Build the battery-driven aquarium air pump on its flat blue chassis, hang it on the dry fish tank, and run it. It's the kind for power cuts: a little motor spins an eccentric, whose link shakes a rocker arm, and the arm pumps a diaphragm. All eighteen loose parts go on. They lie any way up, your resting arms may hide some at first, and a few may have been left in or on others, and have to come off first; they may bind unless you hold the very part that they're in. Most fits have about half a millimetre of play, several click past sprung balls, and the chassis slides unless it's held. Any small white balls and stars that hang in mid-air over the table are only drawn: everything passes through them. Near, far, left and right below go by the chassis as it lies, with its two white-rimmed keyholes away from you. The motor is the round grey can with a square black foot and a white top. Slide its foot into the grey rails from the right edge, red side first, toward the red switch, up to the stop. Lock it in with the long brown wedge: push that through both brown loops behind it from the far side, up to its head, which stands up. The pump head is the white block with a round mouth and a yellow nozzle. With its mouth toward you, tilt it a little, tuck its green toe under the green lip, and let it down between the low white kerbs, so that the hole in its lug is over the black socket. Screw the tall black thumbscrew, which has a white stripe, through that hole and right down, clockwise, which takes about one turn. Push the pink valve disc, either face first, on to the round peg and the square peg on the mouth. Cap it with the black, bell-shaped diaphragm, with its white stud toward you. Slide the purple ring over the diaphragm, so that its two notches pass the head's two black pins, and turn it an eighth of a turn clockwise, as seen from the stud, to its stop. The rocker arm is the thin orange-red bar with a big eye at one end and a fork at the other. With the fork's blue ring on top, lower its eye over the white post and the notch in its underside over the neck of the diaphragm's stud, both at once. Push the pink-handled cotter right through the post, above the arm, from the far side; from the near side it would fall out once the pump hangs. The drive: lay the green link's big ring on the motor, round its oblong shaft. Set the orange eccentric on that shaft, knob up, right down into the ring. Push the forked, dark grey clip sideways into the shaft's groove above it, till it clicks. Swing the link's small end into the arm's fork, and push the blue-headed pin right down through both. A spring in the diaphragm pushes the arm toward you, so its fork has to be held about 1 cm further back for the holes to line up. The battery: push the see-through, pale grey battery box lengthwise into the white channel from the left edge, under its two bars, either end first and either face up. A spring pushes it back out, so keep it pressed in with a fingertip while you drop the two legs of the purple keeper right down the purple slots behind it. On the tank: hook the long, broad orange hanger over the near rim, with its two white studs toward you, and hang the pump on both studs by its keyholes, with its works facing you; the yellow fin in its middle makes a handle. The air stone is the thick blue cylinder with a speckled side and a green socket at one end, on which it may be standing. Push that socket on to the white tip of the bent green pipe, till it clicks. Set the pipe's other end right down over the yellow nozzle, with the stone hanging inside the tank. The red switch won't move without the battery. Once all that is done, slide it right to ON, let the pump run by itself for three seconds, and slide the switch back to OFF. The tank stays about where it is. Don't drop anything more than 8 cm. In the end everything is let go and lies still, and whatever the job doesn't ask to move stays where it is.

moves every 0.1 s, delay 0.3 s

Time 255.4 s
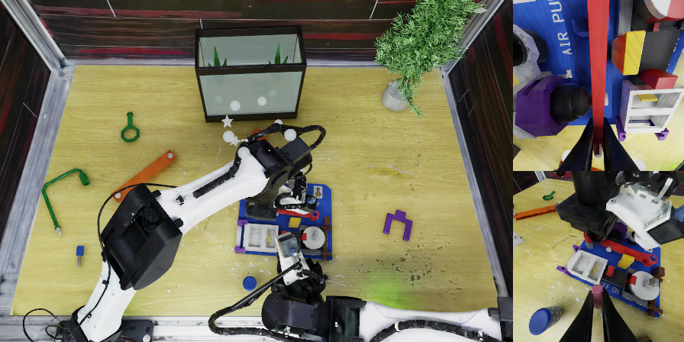C566 R518692291471558576593500536012 L509702319499600502486501401009

L499502502500495500492
L499503503500494500492
L499503503499494500492
L499503503499494500492
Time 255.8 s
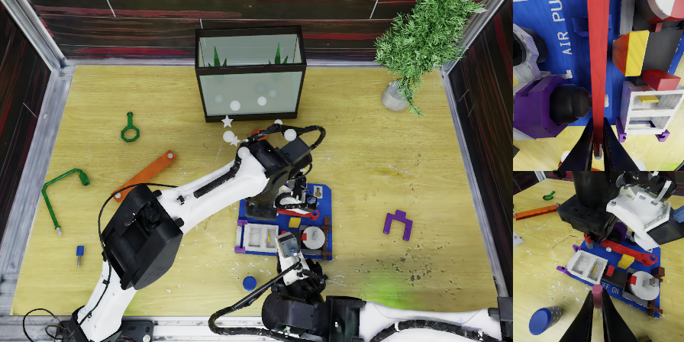C566 R518692291471558576593500536012 L509702319499600502487501401009

L500503502500495500492
L500502502500494500492
L500502502500495500492
L499502503500495500492
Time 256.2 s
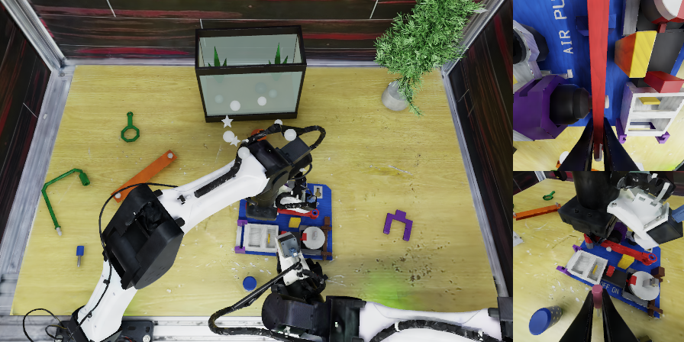C566 R518692291471558576593500536012 L509703319499600501489501401009

L500502502499497500492
L500502501
L500502501
L500502501
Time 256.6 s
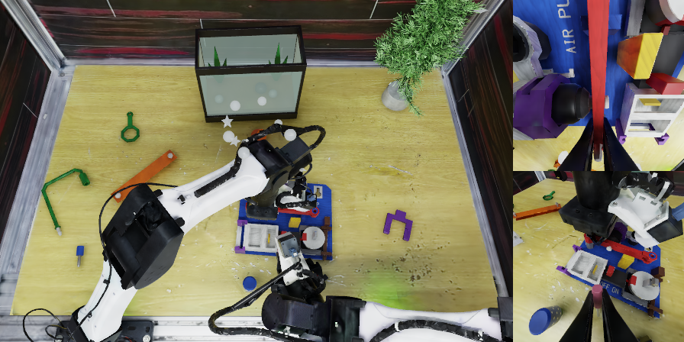C566 R518692291471558576593500536012 L509703319499600502492502400009

hold
hold
hold
hold
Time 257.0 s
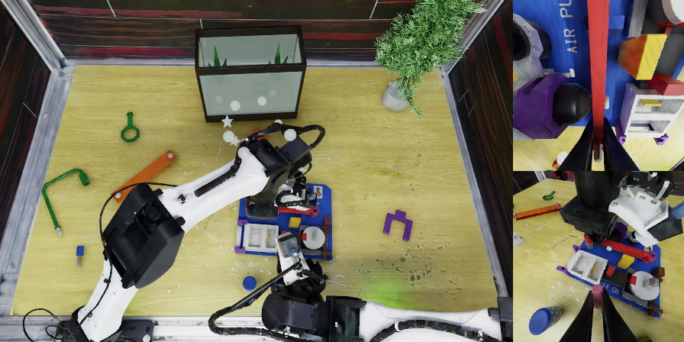C566 R518692291471558576593500536012 L509703319500600501493501400009

R506500499500500501490 L500501501501500500514
R512501497500499502490 L500501501501500500512
R518502496499499503490 L500501501501500500510
R524506495 L499497500
R526510496498499500490 L497485498500502501500
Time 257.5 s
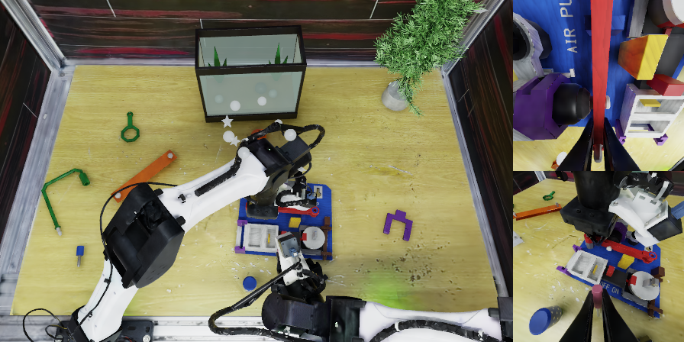C566 R518692291471558576593500536012 L509703319500600501494500400010

R526513497497499498490 L494475495
R527514498496499497490 L497463495
R527515498495499496490 L500454497502503498500
R531519499493500493490 L496443493508503494500
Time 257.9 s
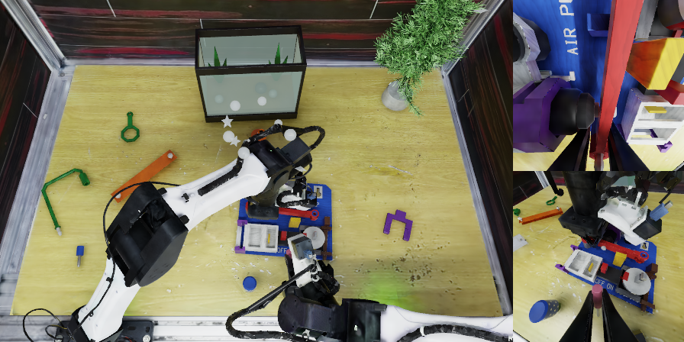C566 R523691289467556576593506537012 L509704319499600500495500400020

R534522498491499491490 L488438486512504491500
R539524498487500488490 L480434477523505485489
R542524497484501486490 L480434475533507480489
R541520494480502484490 L482467473539508479485
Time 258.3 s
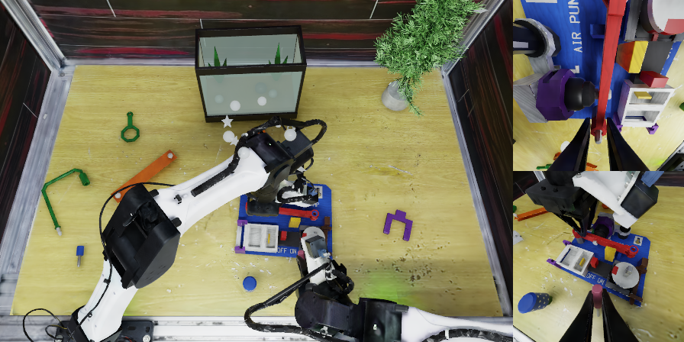C566 R529692289466558574593507537012 L509698319499600500495500400020

R538515491477502484490 L489497476542508480491
R534497491470504486490 L506526492532506488500
R533486492464507488490 L523534509522503494500
R527475501460510491490 L535521525515500494500
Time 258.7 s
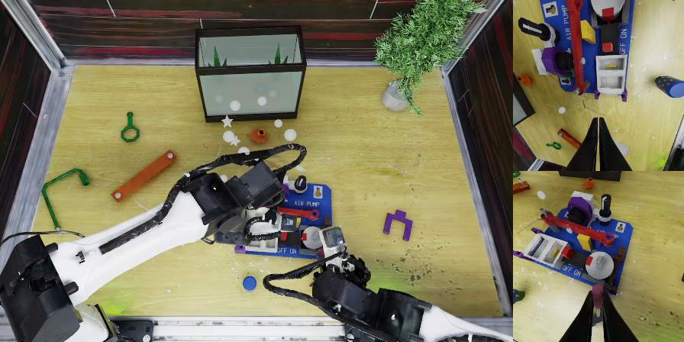C566 R542697291477572566595502530012 L496685303514596524488525404001

R520471507458512495490 L530515525511499494500
R511476524460512499490 L518511517508499496500
R505481538464513502490 L510511511506499497500
R502496539472510502490 L502513504503500499500
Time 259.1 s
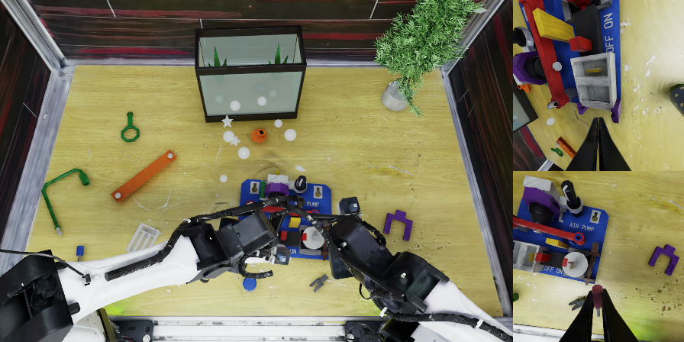C566 R551688296494590543599499514012 L498699300517591537483540410000

R499504536479508502490 L497515499501500501500
R499510521484504502490 L489520492497501506500
R499510514488503501490 L481524486494501509500
R501506503492501501490 L478528484492501511500
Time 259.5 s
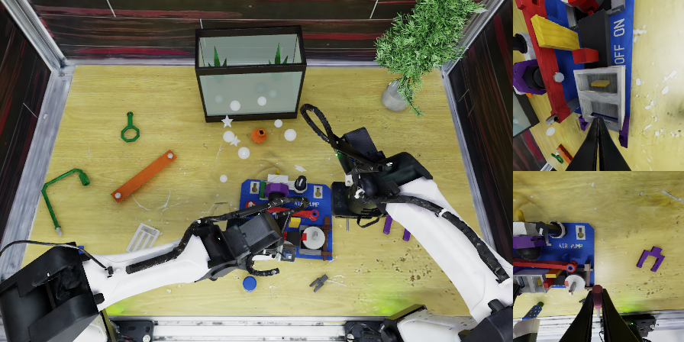C566 R553682315500599514600500496012 L501702303520589541484544412000

R502503497494501501490 L474531481490501513500
R503501493495501501490 L474531481490501513500
R503501493496501501490 L475530482491501512500
R503501494496501501490 L476530482491502512500
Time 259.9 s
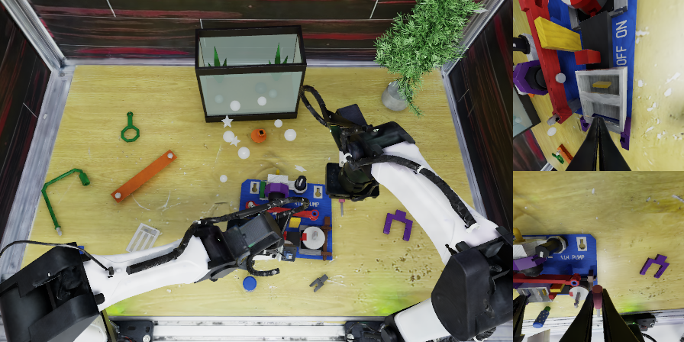C566 R552685322500600505600500494012 L501702303520589542485545412000

R502501494496501501490 L476530482491502512500
R502501495497501500490 L476530481491502512500
R501501496 L476530481491502512500
R500501498 L476530481491502512500
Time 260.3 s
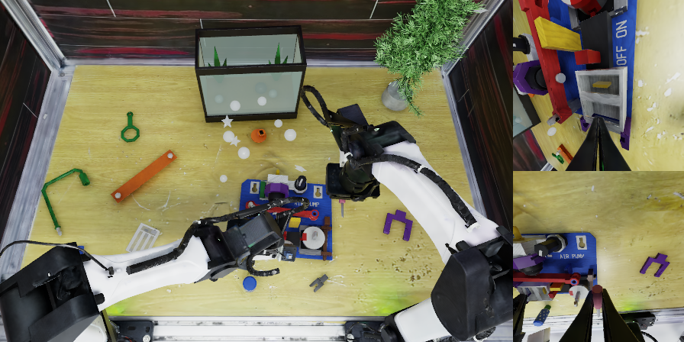C566 R552685321500600503600501493012 L501702303520589542485545412000

L475530482491501512500
L475530482491501512500
L475530482491501512500
L476530482491501512500
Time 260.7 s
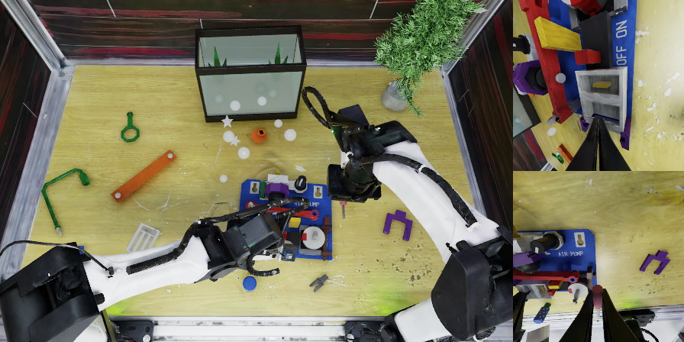C566 R553685320500600501600501493012 L501702303520589542485545412000

L476530482491502512500
R491495506501501501490 L476530482491501512500
R483489511502501501490 L476530482491501512500
R465487522503502502490 L476530482491502512500
R450488527503502502490 L476530482491501512500
R439496527501503502490 L476530482491501512500
R436502525499503501490 L476530482491502512500
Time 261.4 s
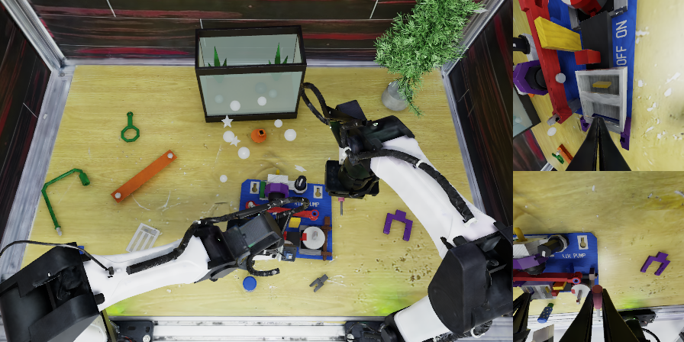C566 R550683323499600502600501492012 L501702303520589542485545412000

R435510518498504500490 L475530482491501512500
R435515514498504500490 L476530482491501512500
R440522506497503499490 L476530481491502512500
R445526502497503498490 L476530482491501512500
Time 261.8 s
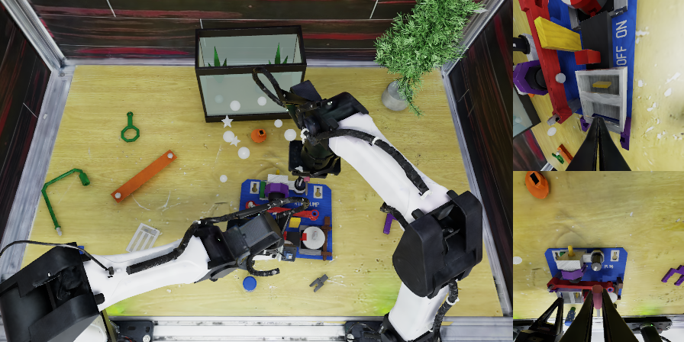C566 R530682334497600505600504494012 L501702303520589542485545412000

R457528499496502497490 L475530482491501512500
R467528497496502497490 L475530482491501512500
R483526496497502497490 L475530482491501512500
R494524496498502498490 L476530482491501512500
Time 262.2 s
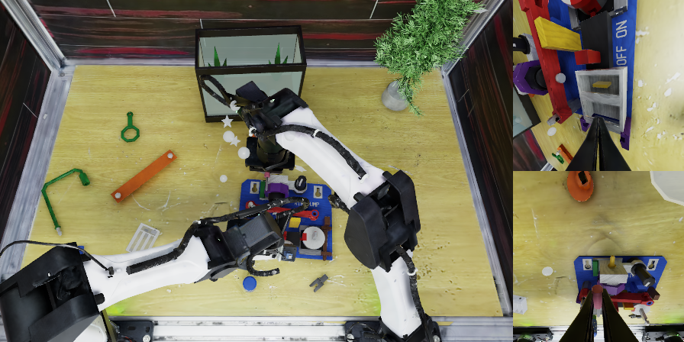C566 R511688337497600504600504495012 L501702303520589542485545412000

R498515498 L476530482491501512500
R499511498 L476530482491502512500
R499507499 L475530482491501512500
R499508498 L476530482491501512500
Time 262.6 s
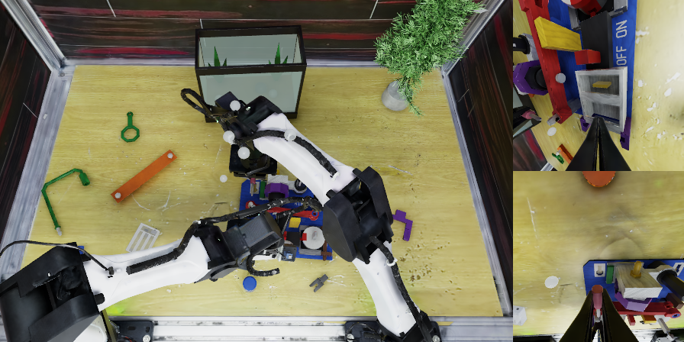C566 R503697337499600500600501494012 L501702303520589542485545412000

R500507497 L476530482491502512500
R500507497 L476530482491502512500
R500506497 L476530482491501512500
R499504498 L476530481491502512500
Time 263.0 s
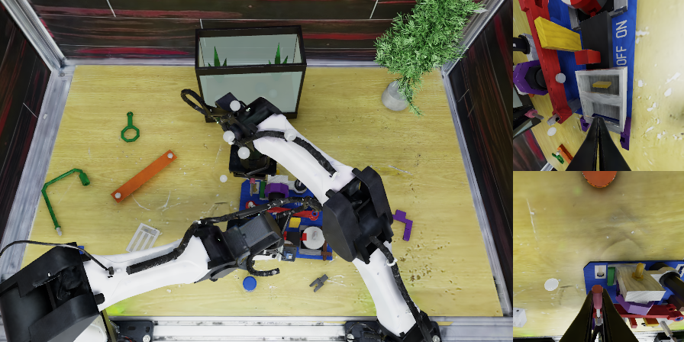C566 R503697337499600501600501494012 L501702303520589542485545412000

R499503499 L476530481491502512500
R500502499 L476530482491501512500
L475530482491501512500
L475530482491501512500
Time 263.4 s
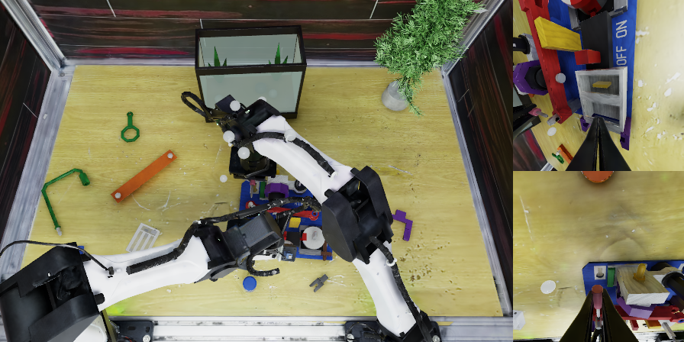C566 R503699337499600500600501493012 L501702303520589542485545412000

L476530482491501512500
L476530482491501512500
R500500497 L476530482491501512500
R500500494 L475530482491501512500
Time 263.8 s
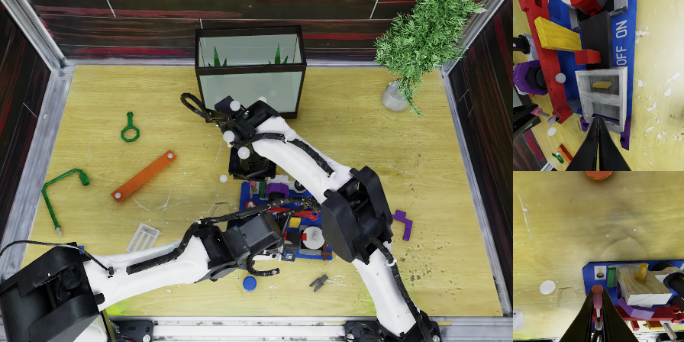C566 R503699336499600500600501493012 L501702303520589542485545412000

R500499492 L475530482491501512500
R499495492501501500490 L475530482491501512500
R499491490 L476530482491501512500
R498488487 L476530482491502512500
R498486484 L475530482491501512500
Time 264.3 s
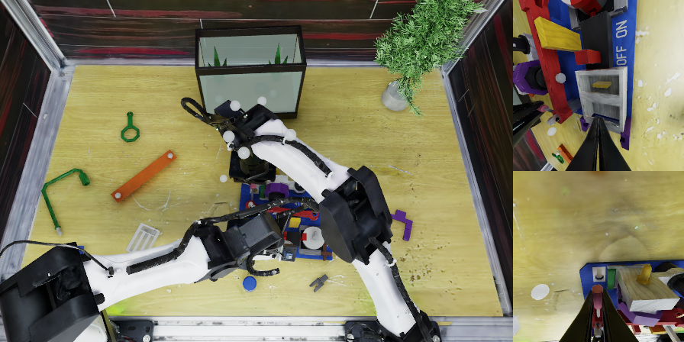C566 R503702335501600499600499493012 L501702303520589542485545412000

R497483482 L476530482491501512500
R497482483498499502490 L476530481491502512500
R497483483497499502490 L476530482491502512500
R497483483496499502490 L475530482491501512500
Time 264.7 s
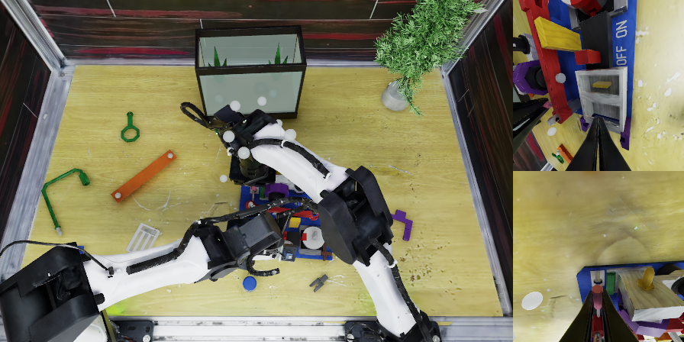C566 R503704335502600502600498491012 L501702303520589542485545412000

R497483483496499502490 L476530482491501512500
R497483483496499502490 L476530481491502512500
R497483483496499502490 L476530482491502512500
R497483483496499502490 L475530482491501512500
R498485483496499502490 L475530482491501512500
R498489483495499501490 L476530481491502512500
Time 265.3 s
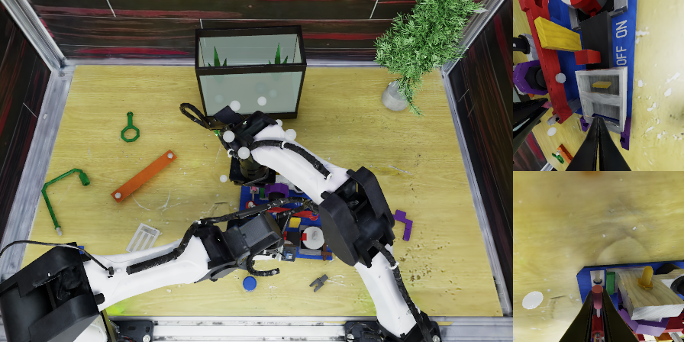C566 R503703335502600503600498490012 L501702303520589542485545412000

R500496484494499500490 L476530482491502512500
R500500484493498500490 L476530482491502512500
R500501484493498499490 L476530482491501512500
R500501484493498499490 L476530481491502512500
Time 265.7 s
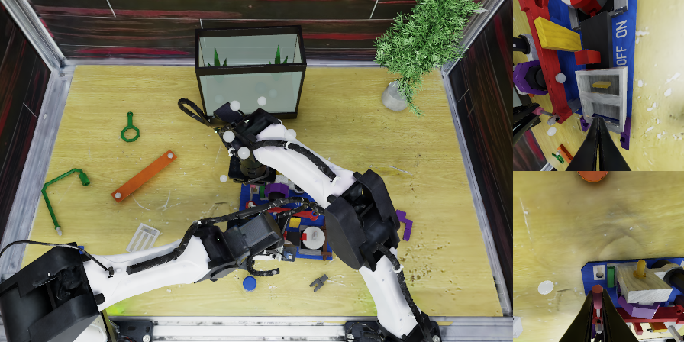C566 R503699335500600506600500490012 L501702303520589542485545412000

R500501488493498500490 L476530482491502512500
R501501492493498500490 L476530482491501512500
R501500495493498500490 L476530482491502512500
R501501496493498500490 L476530482491502512500
R501503507497498500490 L476530482491501512500
R501502510497498500490 L476530481491502512500
R501502513498498501490 L476530481491502512500
R501502515 L476530482491501512500
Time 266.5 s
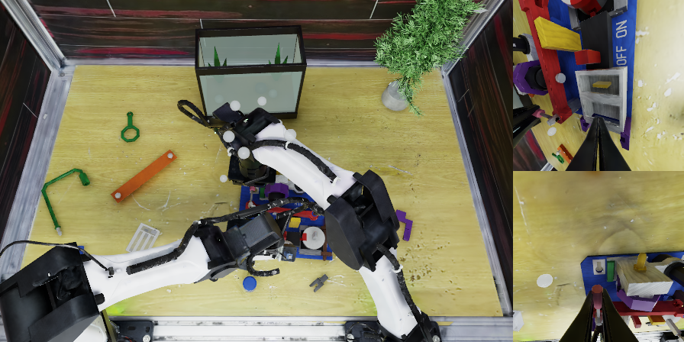C566 R503698333500600502600500491012 L502702303520589542485545412000

R501501515 L476530482491501512500
R501501515 L476530482491501512500
R501501515 L475530482491501512500
R501501515 L475530482491501512500
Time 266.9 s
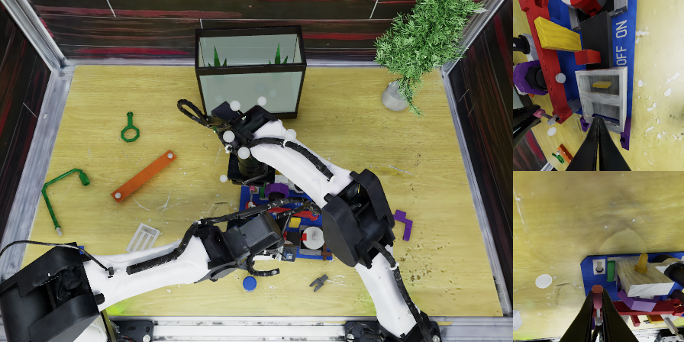C566 R502699333501600500600499492012 L502702303520589542485545412000

R501501515 L476530482491501512500
R501500514 L476530482491502512500
R500500513 L476530482491501512500
R500500511503500501490 L476530482491501512500
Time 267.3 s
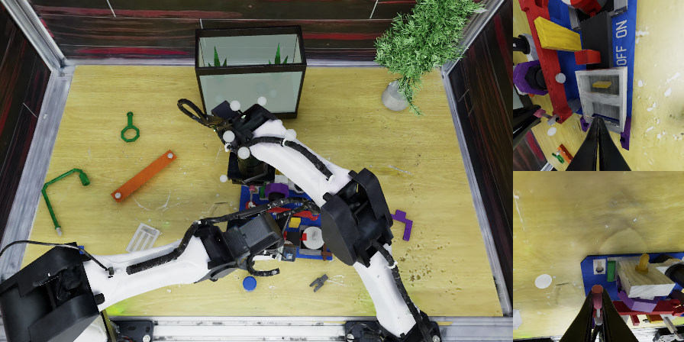C566 R502699333501600498600499493012 L502702303520589542485545412000

R502504509503500499490 L476530482491502512500
R503507506502500497490 L475530482491501512500
R503507506502501497490 L475530482491501512500
R503507506502501497490 L476530481491502512500
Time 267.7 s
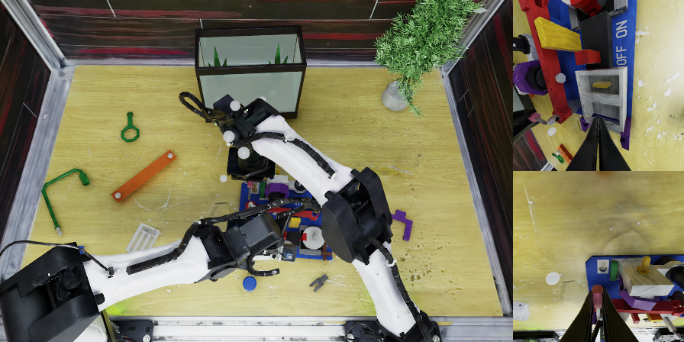C566 R501697335497600497600503493012 L502702303520589542485545412000

R503507505 L476530482491502512500
R501507504 L476530482491501512500
R500504502 L475530482491501512500
L476530481491502512500
